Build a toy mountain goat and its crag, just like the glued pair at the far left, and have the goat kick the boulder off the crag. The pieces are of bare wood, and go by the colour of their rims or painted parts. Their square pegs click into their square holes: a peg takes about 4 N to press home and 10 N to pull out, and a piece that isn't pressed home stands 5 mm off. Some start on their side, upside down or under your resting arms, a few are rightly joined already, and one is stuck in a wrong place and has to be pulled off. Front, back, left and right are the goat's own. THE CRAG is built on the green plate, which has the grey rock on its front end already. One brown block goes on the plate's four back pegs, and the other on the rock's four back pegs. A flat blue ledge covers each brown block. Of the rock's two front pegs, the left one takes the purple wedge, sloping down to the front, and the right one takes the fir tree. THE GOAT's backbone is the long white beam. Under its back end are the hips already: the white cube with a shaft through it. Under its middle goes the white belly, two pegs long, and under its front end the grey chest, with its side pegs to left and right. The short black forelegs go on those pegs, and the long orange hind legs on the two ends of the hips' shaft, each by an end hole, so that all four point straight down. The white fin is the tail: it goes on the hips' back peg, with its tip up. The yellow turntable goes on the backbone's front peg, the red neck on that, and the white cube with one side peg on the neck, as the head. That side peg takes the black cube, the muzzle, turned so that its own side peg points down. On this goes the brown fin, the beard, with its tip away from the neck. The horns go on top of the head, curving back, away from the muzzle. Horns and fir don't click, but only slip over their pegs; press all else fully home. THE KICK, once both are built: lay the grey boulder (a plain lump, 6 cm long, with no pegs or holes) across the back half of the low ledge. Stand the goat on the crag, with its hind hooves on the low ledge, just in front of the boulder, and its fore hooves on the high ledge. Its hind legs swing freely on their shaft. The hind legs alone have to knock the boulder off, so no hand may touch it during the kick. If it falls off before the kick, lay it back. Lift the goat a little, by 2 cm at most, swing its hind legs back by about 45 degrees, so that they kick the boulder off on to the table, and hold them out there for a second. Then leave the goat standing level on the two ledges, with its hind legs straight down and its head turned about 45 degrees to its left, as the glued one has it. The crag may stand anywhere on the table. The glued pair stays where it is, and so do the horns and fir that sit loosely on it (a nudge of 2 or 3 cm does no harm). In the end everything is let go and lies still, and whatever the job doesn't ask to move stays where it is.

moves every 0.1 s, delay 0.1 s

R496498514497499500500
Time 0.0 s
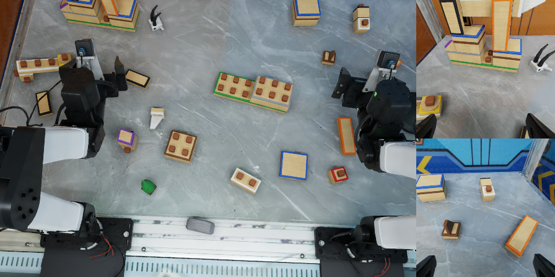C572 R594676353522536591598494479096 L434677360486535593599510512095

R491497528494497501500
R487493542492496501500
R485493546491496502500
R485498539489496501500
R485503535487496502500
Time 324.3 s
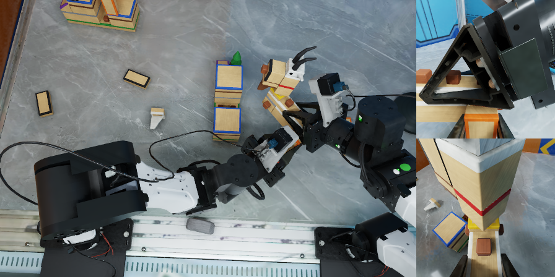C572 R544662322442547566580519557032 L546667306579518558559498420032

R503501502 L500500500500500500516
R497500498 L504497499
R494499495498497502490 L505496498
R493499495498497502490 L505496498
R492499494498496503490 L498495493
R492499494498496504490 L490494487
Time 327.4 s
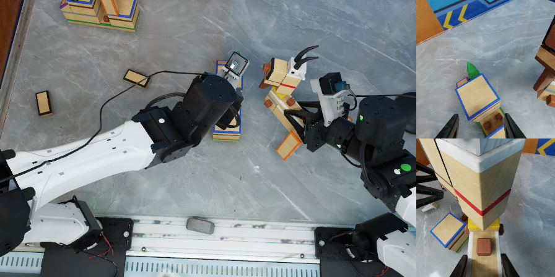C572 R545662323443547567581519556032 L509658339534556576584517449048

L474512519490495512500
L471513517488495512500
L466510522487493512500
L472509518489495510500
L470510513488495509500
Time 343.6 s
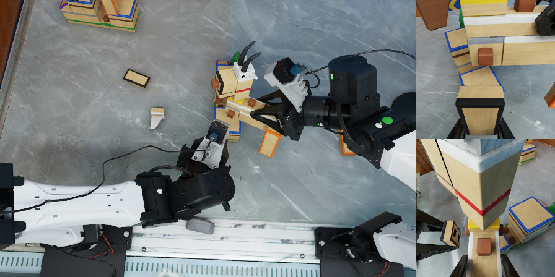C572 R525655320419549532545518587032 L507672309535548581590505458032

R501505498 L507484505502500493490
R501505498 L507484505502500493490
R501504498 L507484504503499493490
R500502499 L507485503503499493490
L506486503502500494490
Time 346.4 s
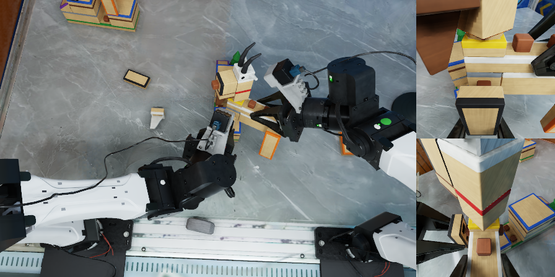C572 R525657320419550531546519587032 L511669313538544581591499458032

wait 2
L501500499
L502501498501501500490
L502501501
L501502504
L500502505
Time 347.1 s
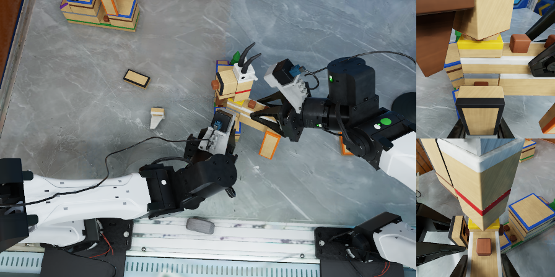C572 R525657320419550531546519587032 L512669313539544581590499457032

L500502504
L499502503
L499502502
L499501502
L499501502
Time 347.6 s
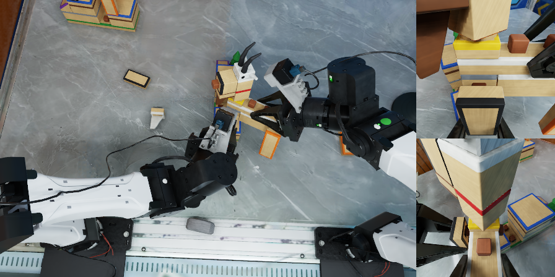C572 R525657320420550532546519587032 L512669314539544581590500457032

L499501502
L499501502
hold
R500499498
R500499498
R499499498
R499499498
R499500498
R499499498
R499500498 L497500498
R499499498 L496499495
R499499498 L495499493
R499500498 L495499494
R499499498 L495499494
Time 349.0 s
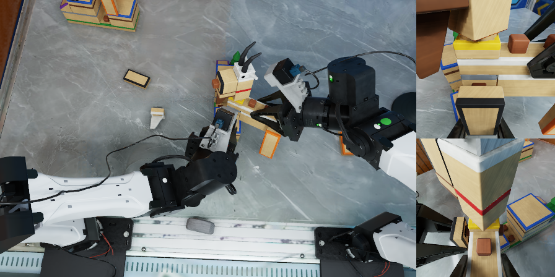C572 R525657320420550532547519587032 L512669314540544581590499456032

L495499495
L495499495
L495499496
L495500496
L495500497
L496501498
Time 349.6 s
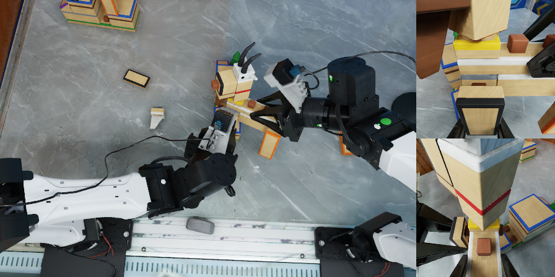C572 R525656320419549531545520587032 L511669313540543581590499456032

R501501502 L497501499
R502501502 L498502500
R501500502
R501500502
R501500503
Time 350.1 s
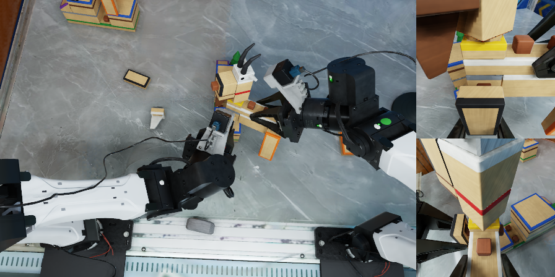C572 R525656319419550530545520587032 L510669313538543581591500457032

R501500503
R501500503
R501500503 L500500496499500500490
R501500503 L500500493
R501500503 L499500492498499500490
R502500503 L499499496
R502500503 L499499501
R502500503 L501498503
R501499503 L503497503
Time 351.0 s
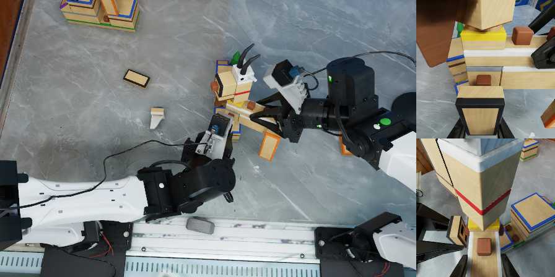C572 R525657319419550530545520587032 L510670312538545581591500458032

R501499502 L503497502
L503497502
L503497502
L503497502
L503497502
L504497501
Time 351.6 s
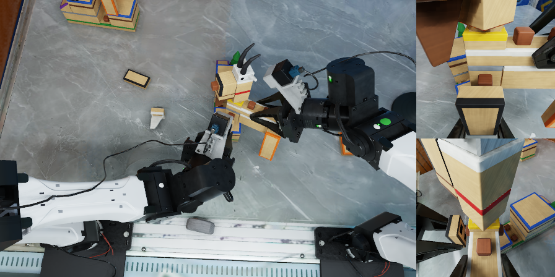C572 R525657319419550531545520587032 L509670312537545581591500458032

L504497501
L504498500
L503499500
hold
hold
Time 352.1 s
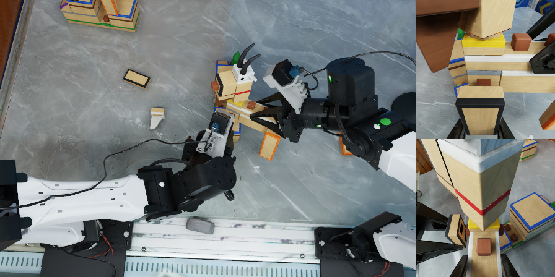C572 R525657319419550531545520587032 L510669312538545581591498458032

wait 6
L500501501
L501502502501500499490
L501502502
hold
L501500502
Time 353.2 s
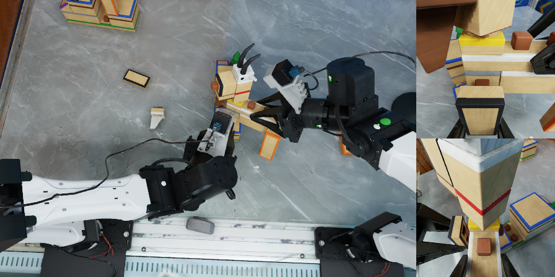C572 R525657319419550531545520587032 L511670313538545581591498458032

L501501504
L501502504
L502502504
L502500502
L501500502
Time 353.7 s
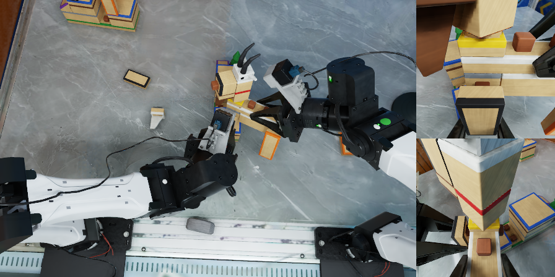C572 R525657320420550532546519587032 L511670314538545581591498458032

hold
hold
hold
hold
R496498491498496502490 L501499503
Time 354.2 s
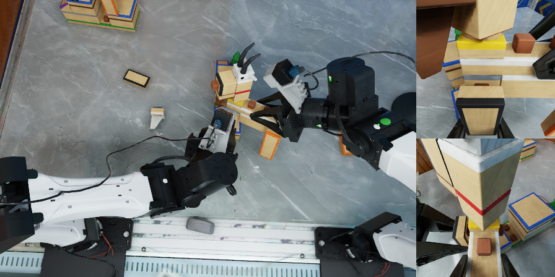C572 R525657320419550531546519587032 L512670314539544581591498458032

R492497483496492504490 L501499506
R490497477494490505490 L502499509501499499490
R488496471492487506490 L503499511
R486494463489483508490 L502498511501498498490
R484492455487480509490 L501496510501498498490
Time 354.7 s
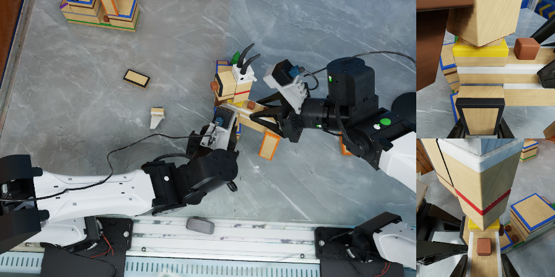C572 R525657320419550531545520587032 L512670316539544581591498458032

R481490446485476511490 L500495510501497498490
R478489438483473513490 L500494511501497497490
R479489439483473513490 L500494511501497497490
R479489439483473513490 L500494511501497497490
R483491451486478510490 L500495509501497498490
R487494463490483508490 L500496507501498499490
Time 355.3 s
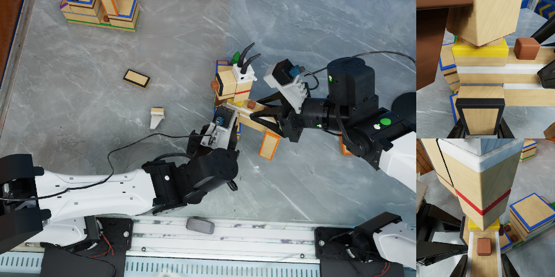C572 R525657320419550531545519587032 L512670316539544581591498458032

R486494462490483508490 L500496507
R489496471492487506490 L500497506
R491497478494490504490 L500498504500499499490
R493498484496492503490 L500499504
R493498484496493503490 L500498503
R495499488497495502490 L499499501
R497499492498496502490 L498499499500500500490
R498500495498497501490 L498499497
R499500497499499500490 L497499496
R500500500500500500490 L497499494
R502501502500501499490 L496499493
R502501503 L495499494
R501501502 L496499496
L496500498
L497500498
R501501502 L497500498
R501501502 L497500497
R501501502 L497500497
L497500497
L497500498
L496500498
R500502501 L497501498
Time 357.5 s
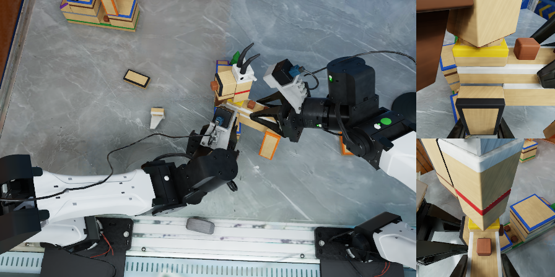C572 R525656320419550531545519587032 L512670316539543581591498458032

R501502501 L497502498
R501503501 L498502498
R502503502 L498502499
R502502502 L498502500
R502502502 L499502500
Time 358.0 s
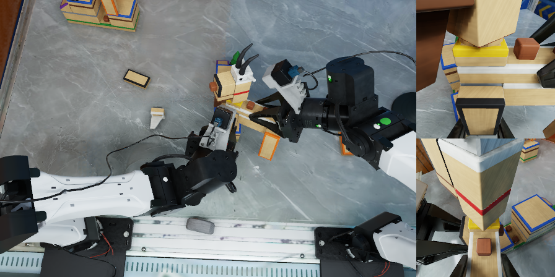C572 R524656319419550530544520588032 L512670315539544581591498458032

R502502503
R502502502
R502502502
R502501502
R502501502
R501500501
R500499499500500500490
R500499500500500500518
R500499499500500500518
R500500500500500500516
R498502495 L504494502
R498504493497497500500 L508488503502500495490
R498504492497497500500 L508488503502500495490
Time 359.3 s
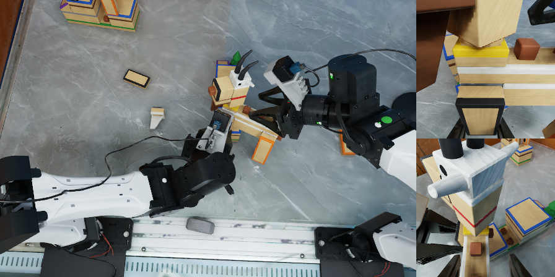C572 R525655321420549533546517587048 L509673314536547580591502458032

R501503491497497500500 L508488503502500495490
R505501491497497500500 L508488503502500495490
R511497489497498500500 L507489503502500496490
R516493488498498500500 L505491502501500497490
R520488485499497501500 L503496501
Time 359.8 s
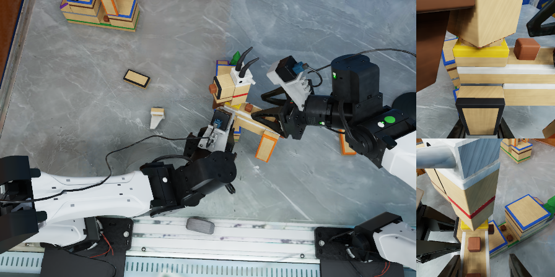C572 R528654321420550533547518586048 L511671315538545581591499458032

R524486483498496500500 L500499501
R524487481498496500500
R523488480497495500500
R514495480497494500500 L492493510498499500490
R506501483496494500500 L484485520496497500490
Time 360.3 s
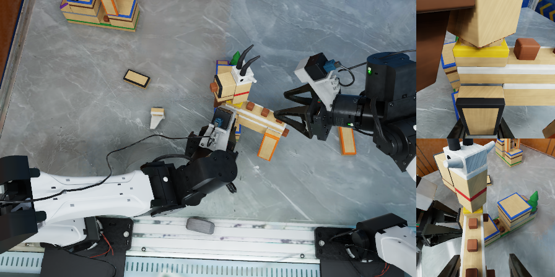C572 R538648318420549536549517586048 L512670315538544581591499458032

R499504485496494500500 L484484519496498500490
R498503488497496500500 L480480517495498500490
R498502491497496500500 L477483513493500502490
R498501491498497501500 L472484514491500503490
R498500493498497501500 L478490510492501503490
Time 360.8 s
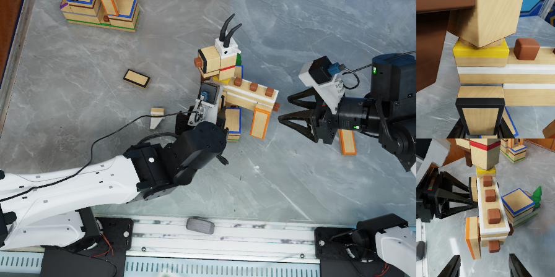C572 R538648316420550532546519587048 L503661326533546583594495466032

R498500495 L477490505491502503490
R499500497 L474491502490503503490
L468486504490502502490
L475488502492501501490
L477487497492502500490
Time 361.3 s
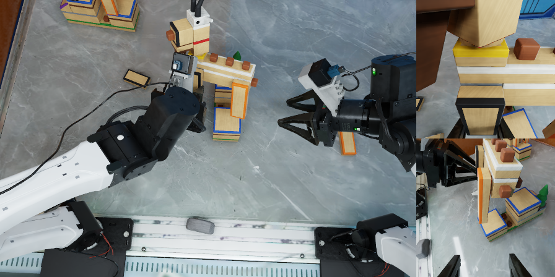C572 R537649315419550530544520587048 L491653333528551581596492472032

L474489493491503501490
L467486493490502500490
L474488494492501500490
L477488489492502499490
L475490484491503499490
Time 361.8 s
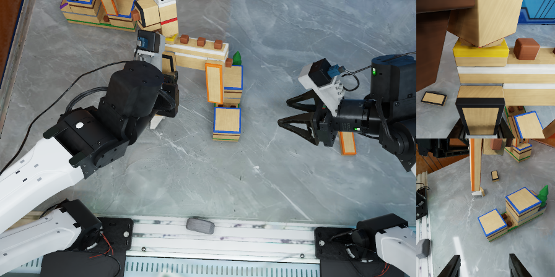C572 R537648315419550530544520587048 L480646334526556579597490476032

L468487481490503498490
L475489485493502498490
R493497508500500498500 L479488480493503497490
R486494517500499497500 L479492476492503497490
R483493522500499496500 L477491474491503497490
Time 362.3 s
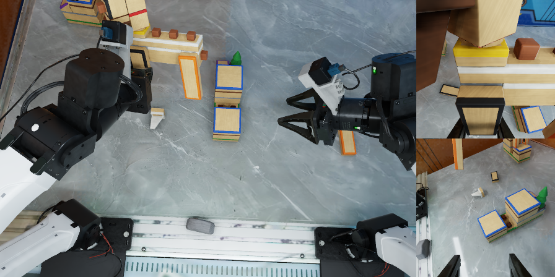C572 R536646317418550529543519588048 L468640330525560576597486480032

R480497527499500494500 L479490475493502497490
R478500530499502493500 L486492475494503497490
R474500534499502493500 L490497475493504497490
R483503525499503494500 L495501480494504497490
R482506525500504494500 L499501485495504498490
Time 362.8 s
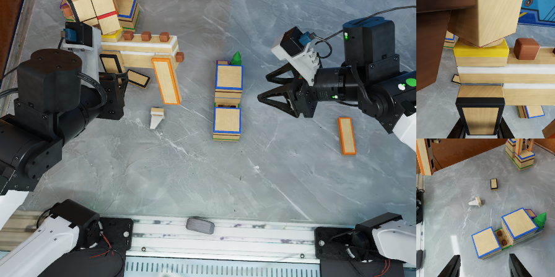C572 R525643328420554526540517590048 L459634325523562575597483485032

R479507525500503493500 L502502489496505498490
R470507531500502493500 L503501491497504498490
R480508525500503494500 L503500493498504498490
R480512522500504494500 L504499493498504498490
R477514522500504494500 L504499494499504498490
